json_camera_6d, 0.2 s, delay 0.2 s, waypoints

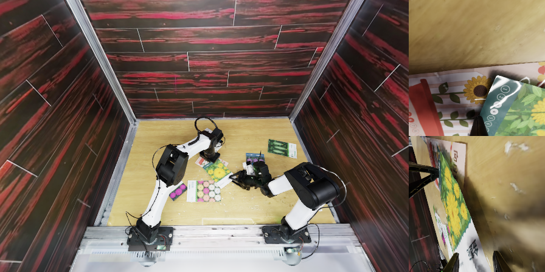R 154 235 921, -77 8 63, 50 68 53, 35. L 36 147 999, 7 56 82, 80 46 -38, 0. Camera 892, -2 -63 -78
{"right": {"position": [0.154, 0.235, 0.921], "rotation": [0.393, -0.726, 0.565, 0.503, 0.684, 0.529], "gripper": 0.035}, "left": {"position": [0.036, 0.147, 0.999], "rotation": [0.594, -0.689, 0.416, 0.801, 0.458, -0.385], "gripper": 0.000}}

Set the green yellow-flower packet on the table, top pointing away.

{"right": {"position": [0.121, 0.211, 0.927], "rotation": [0.413, -0.728, 0.548, 0.477, 0.685, 0.551], "gripper": 0.034}, "left": {"position": [0.034, 0.160, 1.006], "rotation": [0.596, -0.664, 0.452, 0.801, 0.456, -0.388], "gripper": 0.000}}
